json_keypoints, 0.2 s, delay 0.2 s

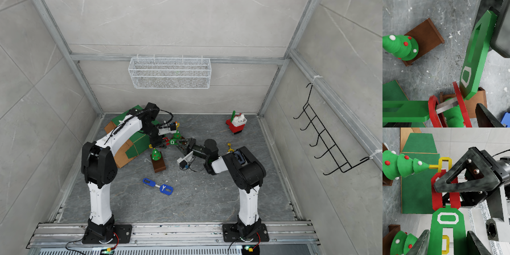R 382 5 150, 41 91 0, -1 0 100, 43. L 402 84 141, 10 -40 -91, -98 -22 -1, 74. Camera -124 -42 876, 65 -2 -76, -1 -100 2
{"right": {"points": [333.2, -104.4, 149.7, 382.2, 5.3, 118.8, 381.7, 5.2, 181.7]}, "left": {"points": [390.2, 131.3, 250.9, 355.7, 73.5, 141.0, 447.6, 94.2, 141.6]}}

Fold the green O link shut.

{"right": {"points": [374.8, -108.9, 144.4, 386.1, 10.5, 133.2, 385.9, 10.7, 153.2]}, "left": {"points": [390.3, 131.1, 250.9, 355.9, 72.9, 141.3, 447.4, 93.4, 141.7]}}
